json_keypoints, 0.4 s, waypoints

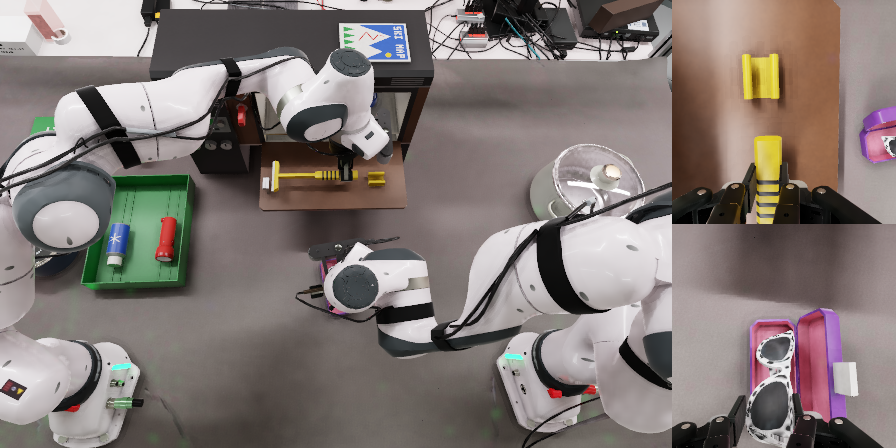R 177 -41 106, 24 4 -97, 17 -99 1, 43. L 435 -60 197, -3 -2 -100, -100 1 3, 22. Camera -57 0 1049, 39 -4 -92, -3 -100 3
{"right": {"points": [147.7, -45.7, 221.9, 171.2, -10.5, 105.3, 181.9, -72.3, 105.7]}, "left": {"points": [438.2, -57.8, 317.3, 413.6, -59.8, 198.0, 455.5, -60.1, 196.8]}}

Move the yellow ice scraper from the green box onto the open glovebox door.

{"right": {"points": [147.6, -45.7, 221.9, 172.8, -19.6, 105.4, 180.3, -63.1, 105.6]}, "left": {"points": [448.9, -63.0, 287.0, 436.8, -63.4, 167.1, 460.1, -63.1, 167.0]}}
